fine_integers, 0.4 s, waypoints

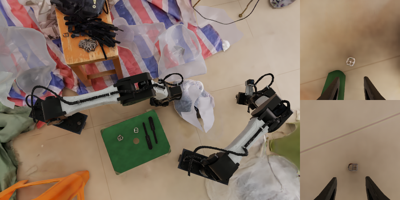R 461 -532 62, 38 7 -92, 22 -98 2, 46. L 259 -64 65, 1 -1 -100, 24 -97 1, 39. Camera -4 4 1239, 22 -2 -98, 32 -94 9
46051,-53207,6249,-30357,-3407,-6148,4563,25889,-6411,6469,31065,3856,60,3867

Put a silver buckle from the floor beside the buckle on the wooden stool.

46450,-53884,4107,-30303,-1836,-6211,4622,24704,-6358,4107,31519,1939,-112,3948
